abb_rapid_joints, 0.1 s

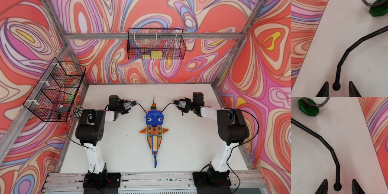R joints 5 112 62 10 -30 -70, 479 -179 71, 61 56 -56, 77 -24 59, 35. L joints -6 113 57 23 26 62, 484 175 65, 69 -52 -51, -71 -34 -61, 29. Camera -116 69 891, 63 -1 -78, -1 -100 0
T_ROB_R: MoveAbsJ [4.5,111.9,61.6,9.7,-30.0,-69.8], vmax, fine, tool0;
T_ROB_R: g_MoveTo 35.0;
T_ROB_L: MoveAbsJ [-6.5,113.2,56.6,22.5,26.3,62.4], vmax, fine, tool0;
T_ROB_L: g_MoveTo 29.5;

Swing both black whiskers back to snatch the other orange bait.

T_ROB_R: g_MoveTo 34.2;
T_ROB_L: MoveAbsJ [-6.5,113.3,57.4,22.4,27.2,63.0], vmax, fine, tool0;
T_ROB_L: g_MoveTo 30.1;
